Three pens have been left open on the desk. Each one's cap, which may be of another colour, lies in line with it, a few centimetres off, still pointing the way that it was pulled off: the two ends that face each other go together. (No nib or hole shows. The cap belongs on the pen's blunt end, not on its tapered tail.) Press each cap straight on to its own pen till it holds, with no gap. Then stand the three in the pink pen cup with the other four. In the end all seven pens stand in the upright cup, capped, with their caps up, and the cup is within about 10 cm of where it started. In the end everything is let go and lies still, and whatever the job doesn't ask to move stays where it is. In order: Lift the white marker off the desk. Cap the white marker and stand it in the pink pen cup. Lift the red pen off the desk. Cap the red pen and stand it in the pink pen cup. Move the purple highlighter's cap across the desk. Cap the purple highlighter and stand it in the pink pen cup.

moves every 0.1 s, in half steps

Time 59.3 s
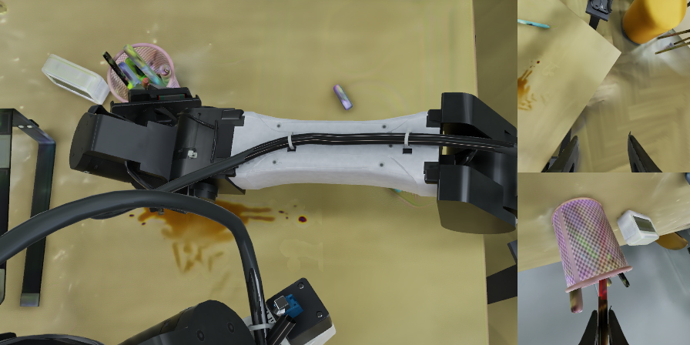C574 R451685331465557574407468481008 L492631242547588502551475418044

R506524505
R506520505
R506520505
R507520504
R507520504
R507520504
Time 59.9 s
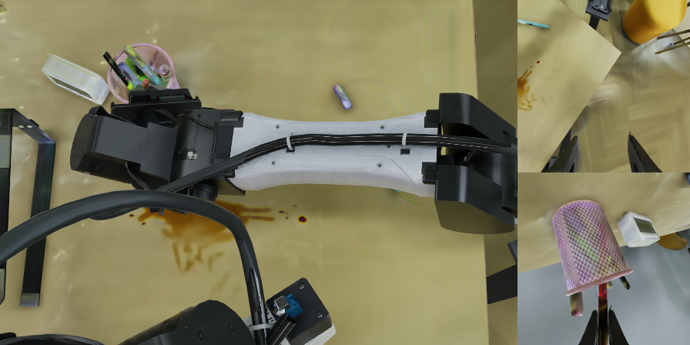C574 R451686331465557574407468481008 L492631242547588502551475418044

R506516501
R504510502
R502506501
hold
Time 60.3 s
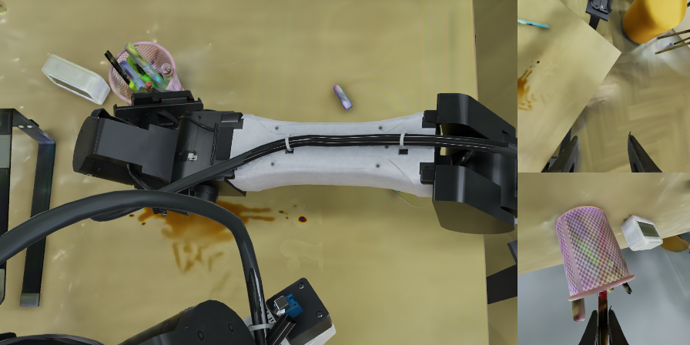C574 R451688331466558574407469481008 L492631242547588502551475418044

hold
R502502501500500500514
R501502503500500500511
R501500503500500500508
R499496502
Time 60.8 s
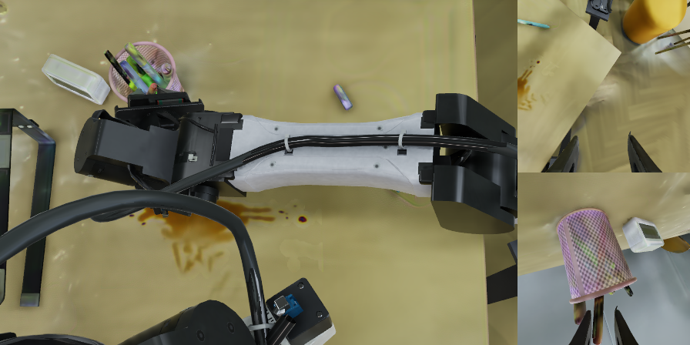C574 R451688331466558574407469481020 L492631242547588502551475418044

R499496502
R499496502
R499496502
R499496502
R506462496500500504500
R513430491500498509500
R540420486490508520500
R566410483478516531500
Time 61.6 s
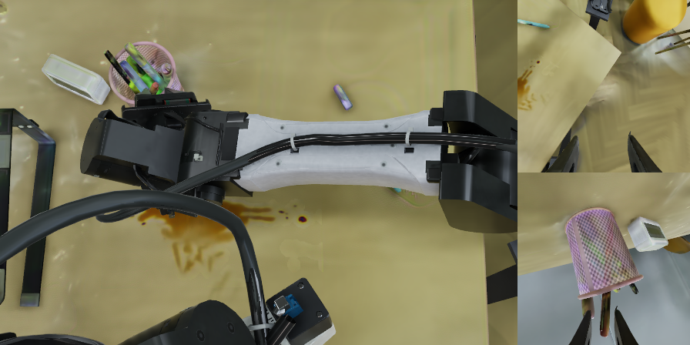C574 R455687330467559574406469483020 L492631242547588502551475418044

R579424490465534549500 L483496507502500496500
R582452496453546559500 L467492513504498493500
R579484503445556562500 L442512541504498495500
R571504501442562563500 L422526564505500498500
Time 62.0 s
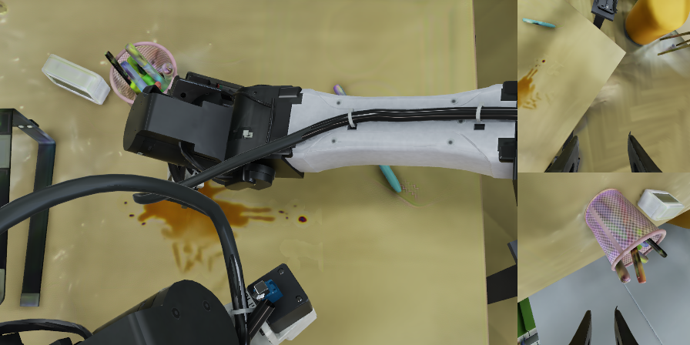C574 R469684331470566569415449513020 L487633247547588505553476419044

R562504497441568565500 L421548579505510503500
R559498493441572567500 L432566580505524504500
R555494492441576565506 L453588582500540504500
R555492493442578563506 L468600583499550502500
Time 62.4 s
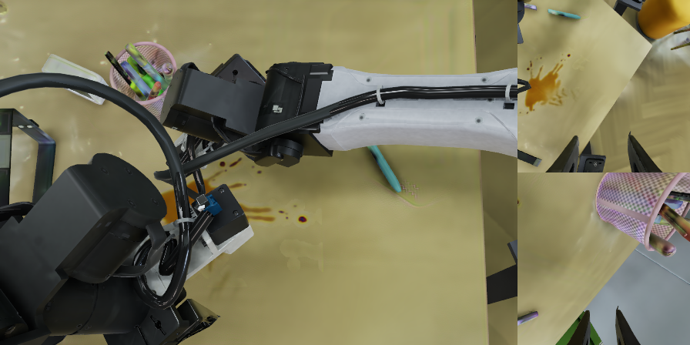C574 R479689332476575562438439550022 L477643261543590505552479417044

R553494492443582561507 L485600575499562493500
R553496492442584559500 L494604571499568488500
R551498492446586556507 L503600566501574480500
R549498491448588552505 L511594563504578473500
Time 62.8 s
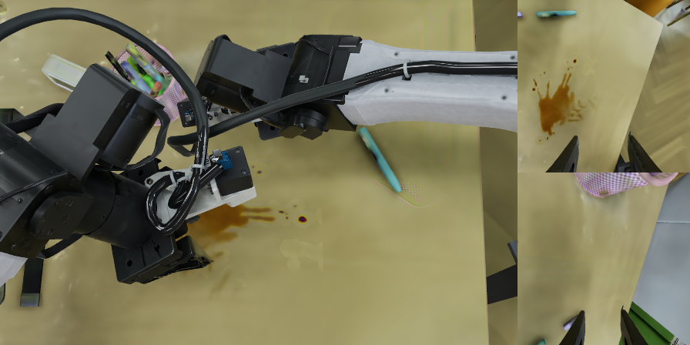C574 R490693333482585549487448585032 L474662278544589491524478406044

R550498489449590549507 L522590564510580465500
R550498489450592547505 L532584567514578458500
R552500490453592546507 L539584566517576452500
R554502491455594542500 L547582568518574449500
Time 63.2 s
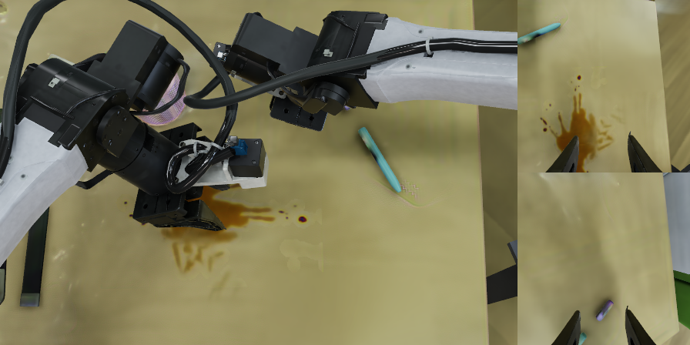C574 R499698334488592537536469588040 L477680290551583475486480403044

R557508492456594539506 L553582568519568447500
R561514494458594535500 L556584568519562447500
R559522493464586529500 L553578560516548454500
R553524492471576523500 L547568550513538460500
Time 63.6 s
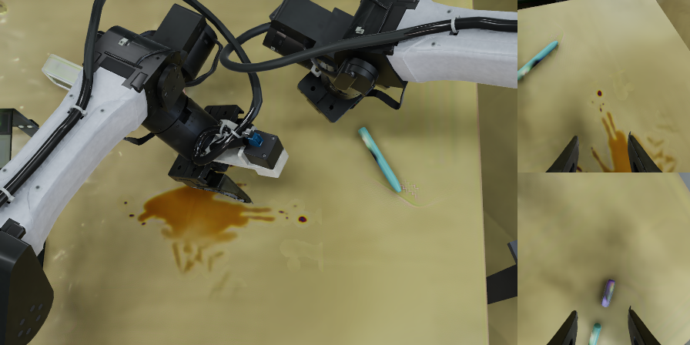C574 R509704335492596526572487568045 L484695301556575465457490410044

R533520492480552519500 L535542533509524469500
R520516492486534515500 L523524520503514477500
R504498491492518512500 L515504510499508484500
R500488491495510511500 L510496507500502487500
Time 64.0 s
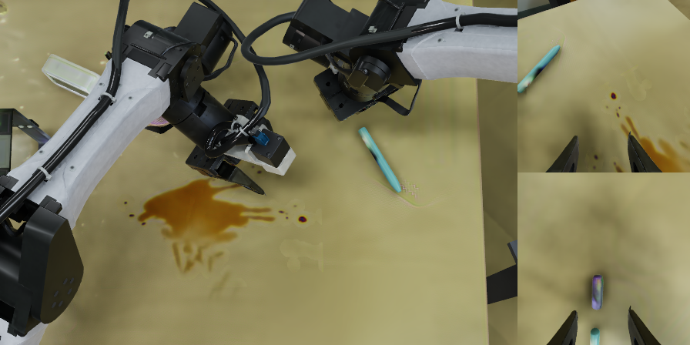C574 R515710335494598520586495551045 L488703305559571461447498415044

R495482493497506510500 L505494503499500488500
R495482493498504508500 L503496499495500491500
R494480495498502508500 L501496498495498493500
R494478495498500508500 L502496501497498492500
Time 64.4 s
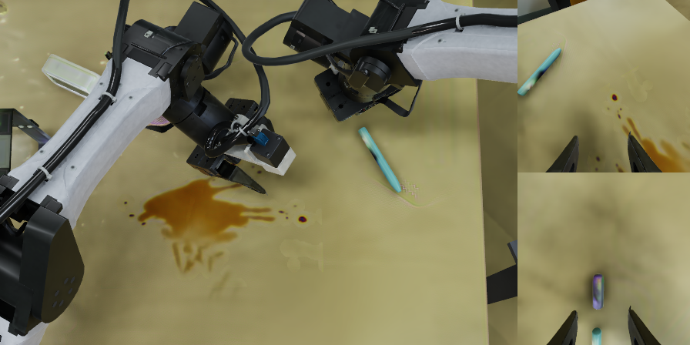C574 R515710335493598520587496549045 L489702305560570461446499416044

R494480495499500506500 L502498501496498494500
R497484496 L498500499495498496500
R499494497
L496504498
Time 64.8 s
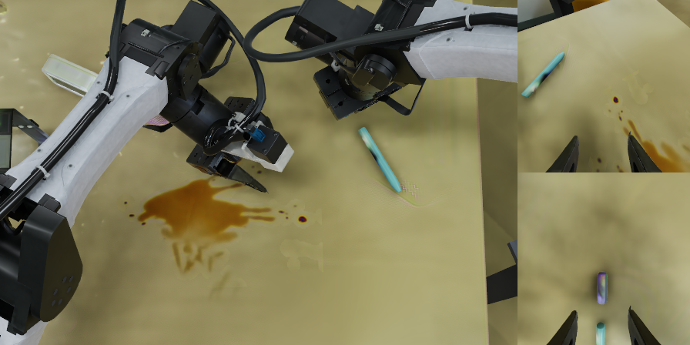C574 R514708334490598520587499549045 L489701305563568461447500415044

L497506496
L499504497
hold
hold
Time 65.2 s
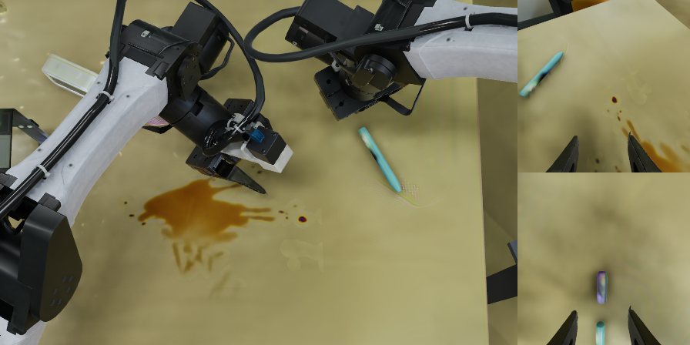C574 R514708334491598519587498549045 L489702305562567460447499415044

hold
R503506499
R507512499
R504526502
R497536510
R494540513
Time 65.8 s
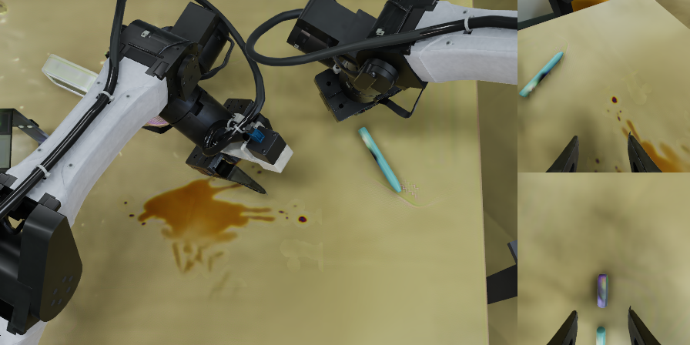C574 R513709335489597521587500549045 L489702305562567460447499415044

R500552509
R506558505496498494500
R508554502496498494500
R502542505496498494500
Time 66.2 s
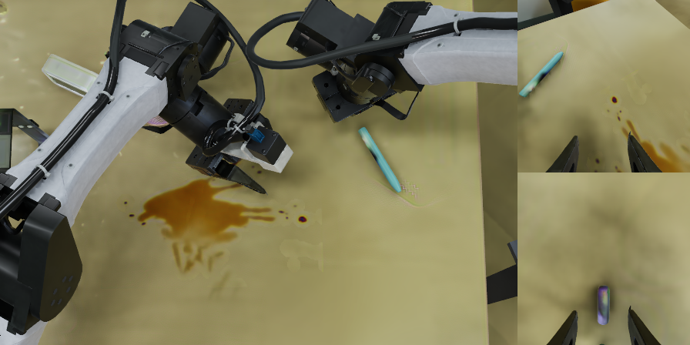C574 R513714336488597521588500548045 L489702305562567460447499415044

R494536508496498494500
R494532508
R491520509
R489510513
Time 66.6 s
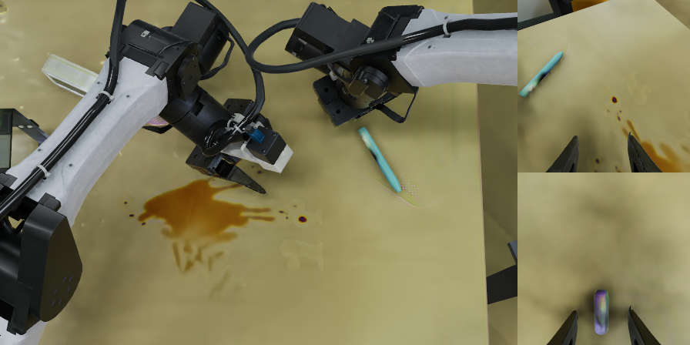C574 R514717335491598519588499548045 L489702305562567460447499415044

R489508513
R489508513
R488508512
R488506510
R493506505
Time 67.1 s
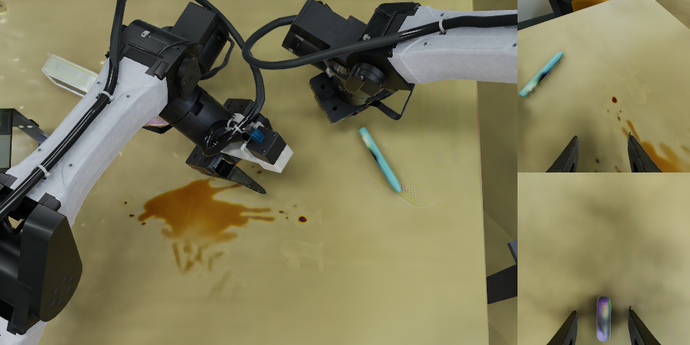C574 R512717336490598519587499548045 L489702305562567460447499415044

R499506502
R500506500
R503506499
R503506499
R503506499
R503506499
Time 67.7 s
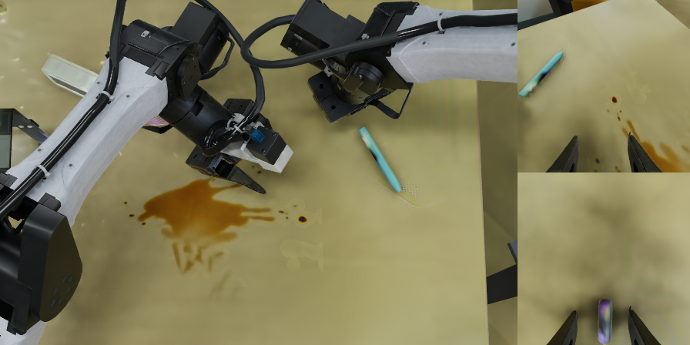C574 R512717337490598520587499549045 L489702305562567460447499415044

R503506499500500500484
R503506499500500500484
R505506498499500497463
R507506495499500497470
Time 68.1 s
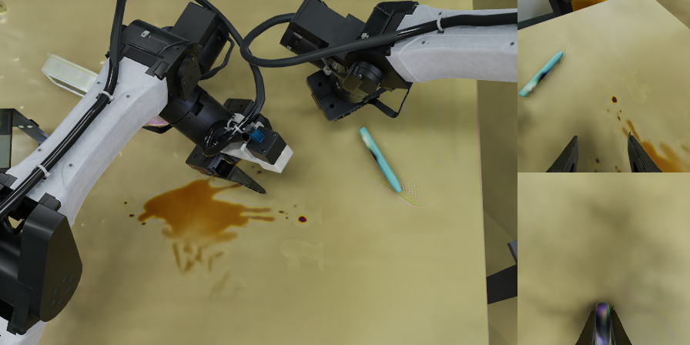C574 R511717337489597520587500549012 L489702305562567460447499415044

R507506495499500497489
R507506495499500497489
R507506495499500497489
R507506495
R507506495
R495472496501498503490
R485440495505498507490
R480430459505486507490 L495486493503500499500
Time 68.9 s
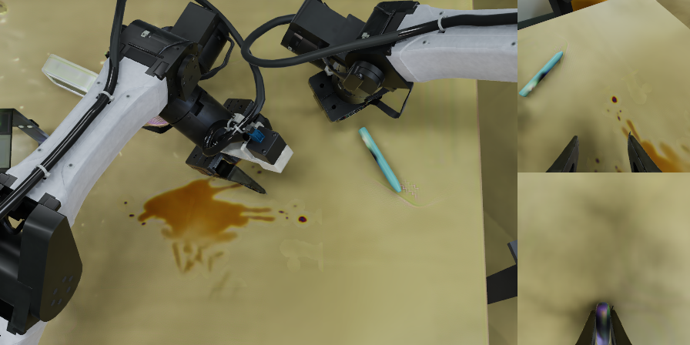C574 R512717337490598519587499549012 L489702305562567460447499415044

R473422429505474509490 L491472487508498497500
R456420403507460512490 L476470464507492499500
R455428391505452512490 L464452447511486501500
R457444388504446511490 L454442431510476503500
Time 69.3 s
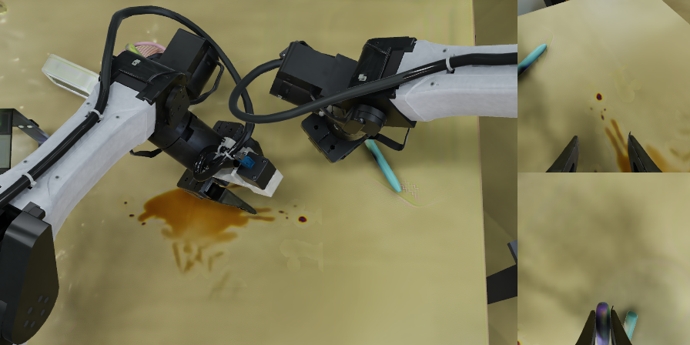C574 R509711322489598517577498564012 L485706299562568462449499414044

R458452386502444510490 L449448422507470504500
R458456386501442512490 L446462411502462505500
R456456385501442512490 L446472406497456505500
R454462384501442512490 L447476398496450505500
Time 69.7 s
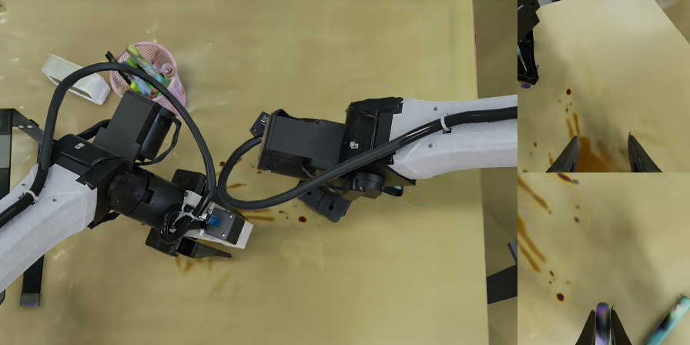C574 R504710301485598512551497586012 L476702283568571480465506406044

R448468383499442511490 L452476394493448501500
R449470390498446513490 L471482381489456499500
R447472398498452513490 L490488370487466496500
R456492423499464511490 L531496397484482497500
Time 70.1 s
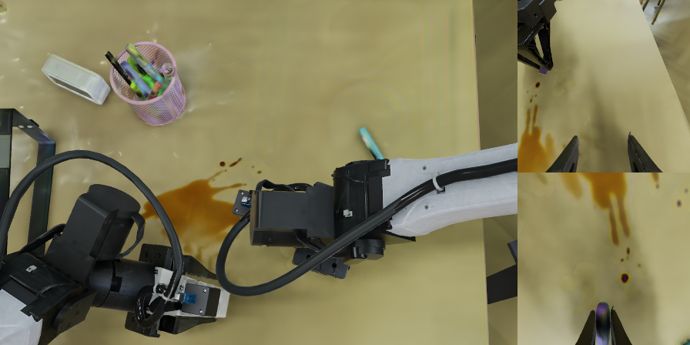C574 R502712283484598507526497597012 L472701263572569492482507402044

R463508439499472511490 L559502431483492498500
R470514465497482510490 L559504466486496502500
R480518481498490508490 L539510479487496505500
R489514490497494505490 L521502497492496503500
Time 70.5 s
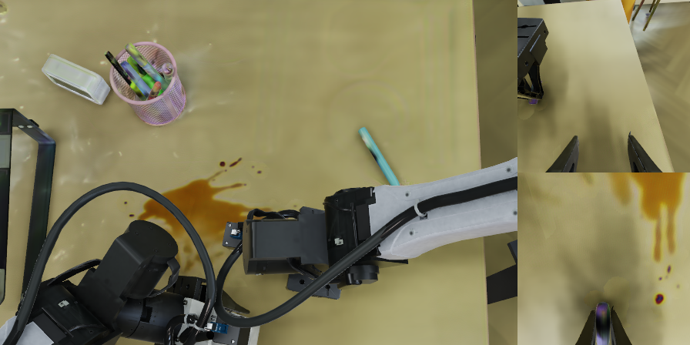C574 R499717279481598506517498598012 L480703256571569486482499402044

R494508490498496504490 L515490505
R494500490498496504490 L513484509
R495500491 L513480511
R495500491 L513480511
